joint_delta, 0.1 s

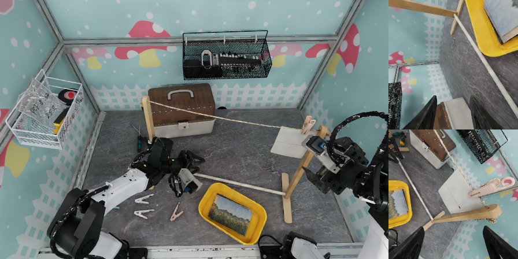R joints -21 58 110 -93 -27 -63, 172 -289 438, 78 18 -60, 55 -65 53, 86. L joints -31 86 48 3 36 105, 294 10 176, 26 -86 -45, -25 39 -89, 49. Camera -112 34 930, 61 -1 -79, -1 -100 0

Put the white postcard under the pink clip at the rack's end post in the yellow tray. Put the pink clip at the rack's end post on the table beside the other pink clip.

R486516530539427375499 L437646614812652165501
